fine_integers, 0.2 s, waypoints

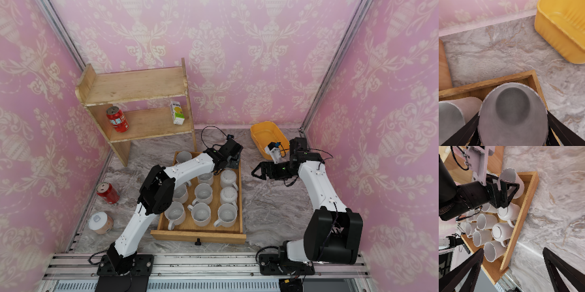R 301 -229 186, 29 61 -74, 28 -79 -54, 94. L 446 -94 94, 63 -16 -76, -26 -97 -2, 77. Camera -125 -55 890, 63 0 -77, 0 -100 -1
30067,-22851,18615,-24499,-2303,-4908,9375,44608,-9426,9408,28535,-3879,10551,7711

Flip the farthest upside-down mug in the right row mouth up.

30109,-22807,18681,-24471,-2240,-4920,9480,44531,-9788,8029,28412,-4003,10769,6200
